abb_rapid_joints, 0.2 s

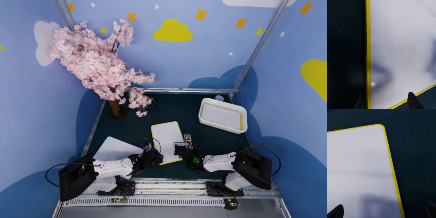R joints 60 87 24 16 39 40, 248 -89 46, 81 14 -56, 10 -99 -10, 96. L joints -60 71 20 -3 -9 -76, 165 77 29, 45 -43 -78, 19 -81 55, 56. Camera -126 55 888, 63 -1 -78, 0 -100 1
T_ROB_R: MoveAbsJ [60.0,87.3,24.4,16.4,39.0,40.3], vmax, fine, tool0;
T_ROB_R: g_MoveTo 95.5;
T_ROB_L: MoveAbsJ [-60.4,70.5,20.2,-2.5,-9.5,-76.4], vmax, fine, tool0;
T_ROB_L: g_MoveTo 55.6;

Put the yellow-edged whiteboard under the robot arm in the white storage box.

T_ROB_R: MoveAbsJ [67.4,92.1,19.2,29.4,51.0,48.1], vmax, fine, tool0;
T_ROB_R: g_MoveTo 96.1;
T_ROB_L: MoveAbsJ [-60.2,71.3,19.8,-3.2,-9.3,-76.2], vmax, fine, tool0;
T_ROB_L: g_MoveTo 56.5;
